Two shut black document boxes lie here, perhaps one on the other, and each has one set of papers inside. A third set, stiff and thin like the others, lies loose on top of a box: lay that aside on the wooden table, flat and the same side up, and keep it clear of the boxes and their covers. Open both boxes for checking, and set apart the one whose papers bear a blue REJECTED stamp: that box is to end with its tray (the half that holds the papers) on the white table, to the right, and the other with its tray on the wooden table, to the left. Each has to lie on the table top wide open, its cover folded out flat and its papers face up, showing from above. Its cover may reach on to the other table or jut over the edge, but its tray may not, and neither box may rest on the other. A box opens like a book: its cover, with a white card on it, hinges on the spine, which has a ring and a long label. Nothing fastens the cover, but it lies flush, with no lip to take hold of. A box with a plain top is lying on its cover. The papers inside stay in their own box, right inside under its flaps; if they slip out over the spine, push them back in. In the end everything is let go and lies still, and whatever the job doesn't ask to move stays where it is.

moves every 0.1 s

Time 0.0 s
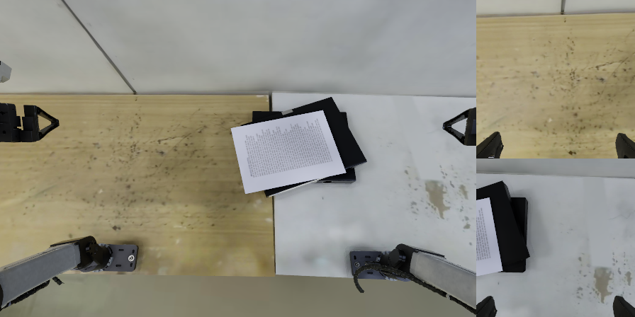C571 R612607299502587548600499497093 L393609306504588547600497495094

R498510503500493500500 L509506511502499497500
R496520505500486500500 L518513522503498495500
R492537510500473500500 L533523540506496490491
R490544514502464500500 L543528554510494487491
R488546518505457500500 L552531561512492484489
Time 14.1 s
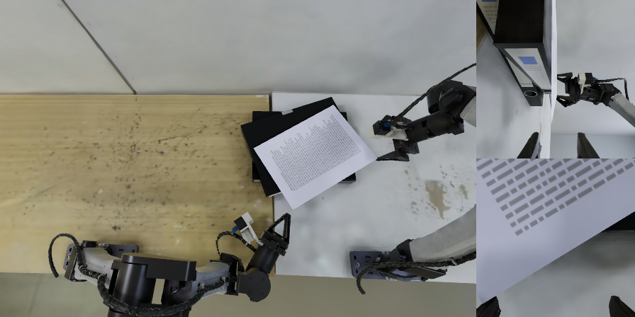C571 R604669314453588504506498600087 L532666263552501585500400501032

L514510524501502505500
L516506523500502503500
L517503517500503502500
L517502513500504502500
L516502512500503502494
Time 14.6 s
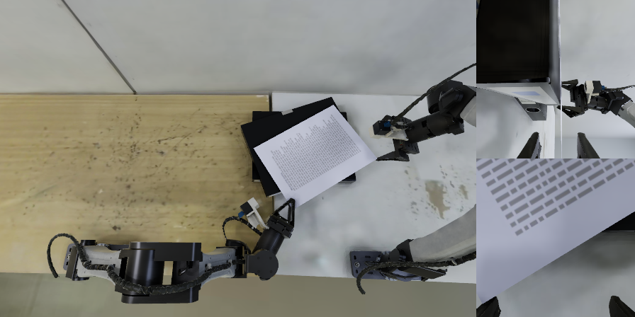C571 R604669314453588504506498600087 L536668273552502586503400501031

L515503513500503502494
L511502508500503501483
L507502502500503501486
L505501498500502501493
L505501497
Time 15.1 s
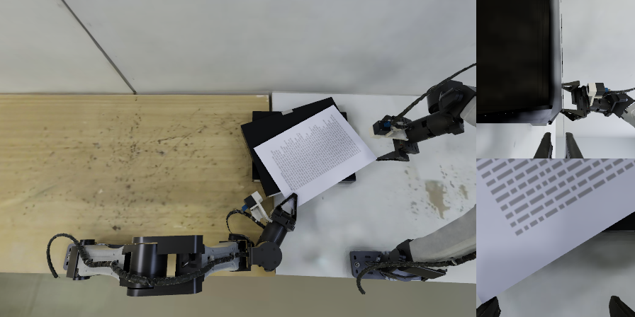C571 R604669314453588504506498600087 L538668276552503585503400501014

L504501497
L504501497
L503500497500502501494
L503500497500502501494
L504500497
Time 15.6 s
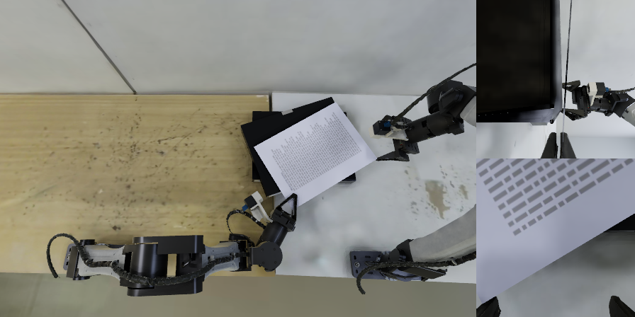C571 R604669314453588504506498600087 L539668276552503585503400501005

L503500497
L503500497
L503500497
L503500497500501501495
L503500497500501501495
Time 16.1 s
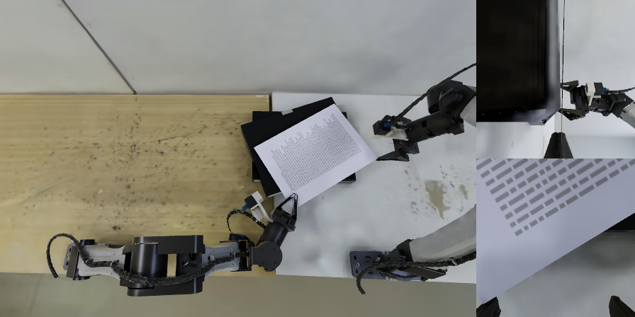C571 R604669314453588504506498600087 L539668276552502585502400501002

L503503497
L502504497
L502504497500502503500
L502505497500502503500
L502505497500502503500
L496494494500501502500
L491483491
L488478488500500501500
L488474488500499500500
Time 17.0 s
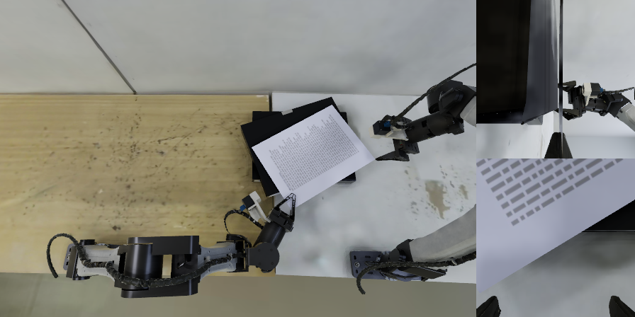C571 R604669314453588504506498600087 L537666276553502585502400501001

L491473488
L491471490499499497500
L493473494499498496500
L495475497499498495500
L497480498499499495500
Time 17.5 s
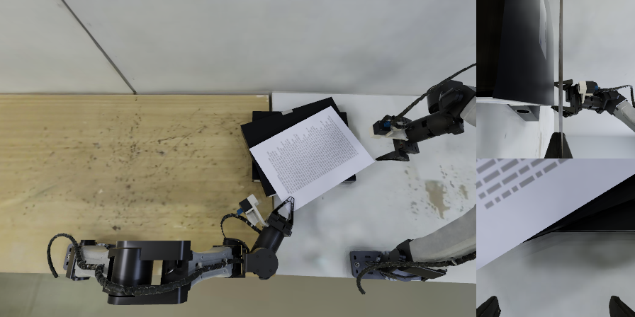C571 R604669314453588504506498600087 L535662273552503585504400501001

L497483497499499496500
L497483497499499496500
L497483497499499496500
L498482497499499495500
L498482497499499495500
L498481497499500495500
L498481497499500495500
L498482497499500495500
L498482497499500495500
L498482497499500495500
L498482497499500495500
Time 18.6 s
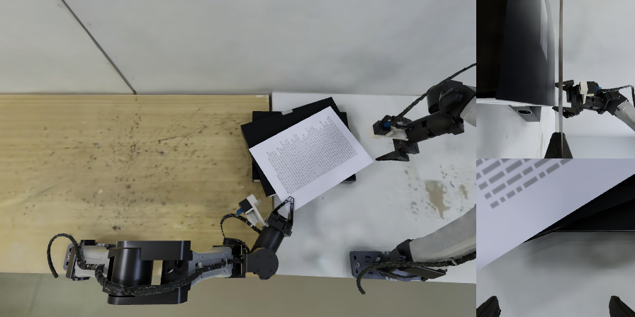C571 R604669314453588504506498600087 L535663273552503585504400501001

L498481497499500495500
L498483497499500495500
L499488498500499496500
L499495499
L499497499
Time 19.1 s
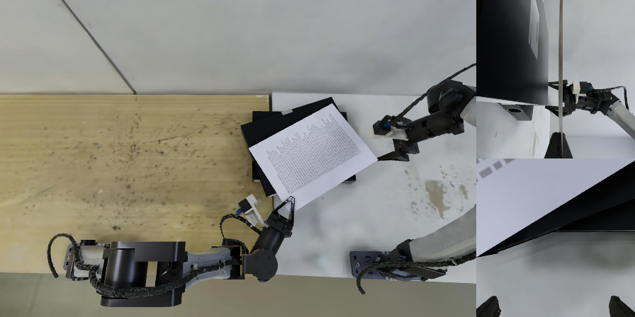C571 R604669314453588504506498600087 L535659273552502585501400501001

L499497499
L499497499
L499497499
L499497499
L500497499
L500497499
L500497499
L500497499
L500497500
L500498500
hold
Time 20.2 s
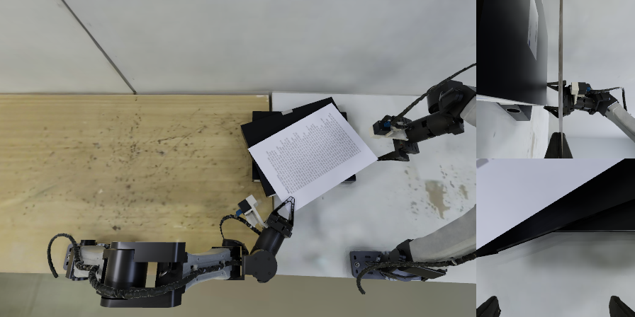C571 R604669314453588504506498600087 L534658273552501586500400501001

hold
hold
hold
R499500499 L493494509498503500500
R499500499499500500500 L486489519496505499500
L476484524494507500500
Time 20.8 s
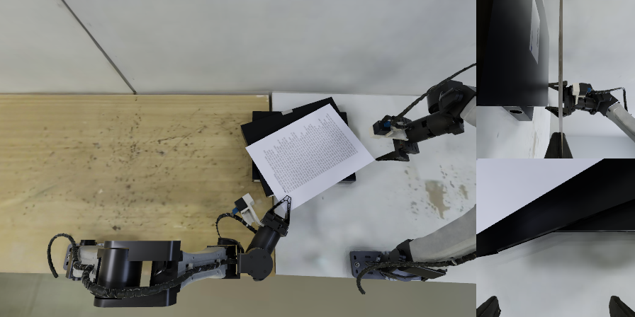C571 R604669314453588504506498600087 L531657275553503585501400503001

L473478530493507500500
L479483523493507501500
L480489518493508502500
L478495516493509505500
L471498520493509507500
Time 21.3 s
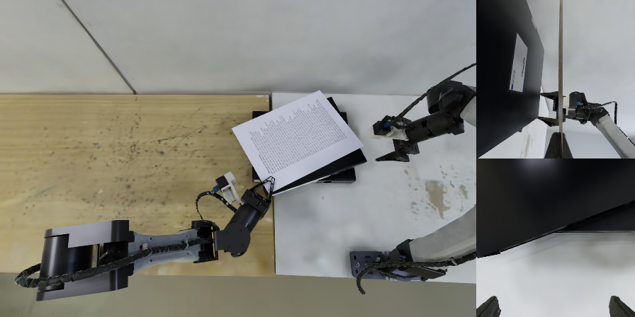C571 R604669313453588504506499600087 L519649285557509582502400509001

L479497516494507505500
L480495514494508504500
L478498513494509505500
L469499516493509506500
L476498514494507504500
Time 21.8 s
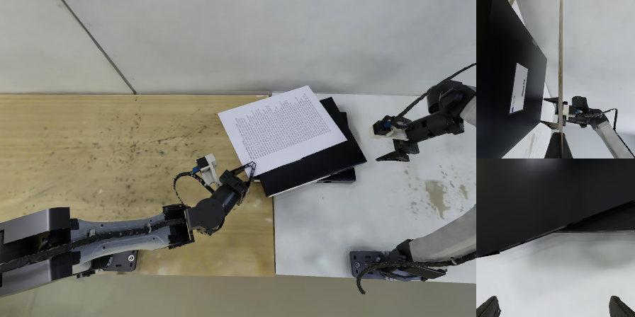C571 R604669314453588504506499600087 L507643294561515578506401514001

L477497511495507504500
L476500509495509506500
L467502512495509508500
L474501511496507507500
L475500507496508506500
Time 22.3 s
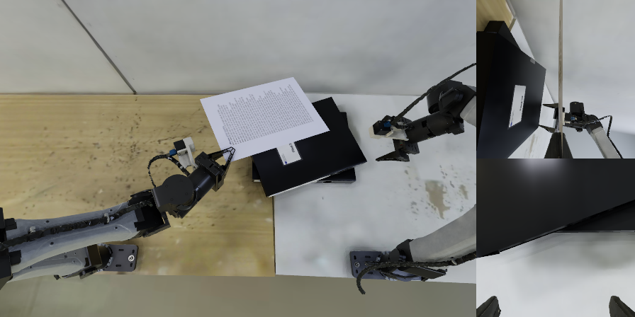C571 R604669314453588504506499600087 L496638300564519574509402517001

L474504505495509507500
L465505508494509508500
L473503506496507506500
L474503502496508506500
L472508500495508507500
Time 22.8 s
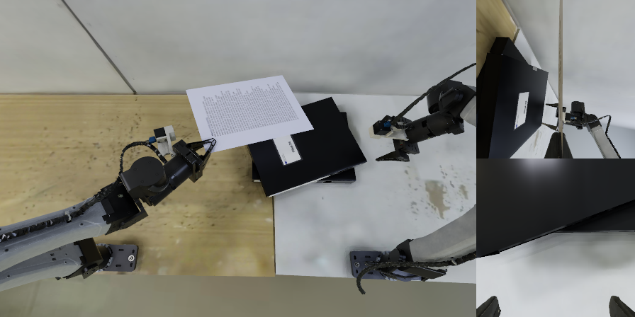C571 R604669314453588504506499600087 L483635304567524570514403520001

L463507503494508507500
L472505502495506505500
L473506499495507505500
L471510497495508506500
L462509499494507506500
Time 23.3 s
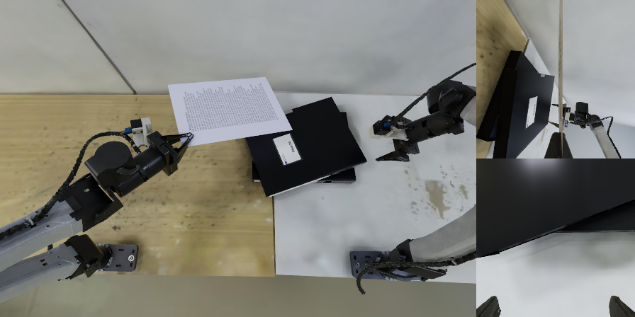C571 R604669314453588504506499600087 L469633308567528568518404522001

L472507498496506505500
L475507494495507504500
L472510494495507504500
L462508496494506504500
L472507495496506503500
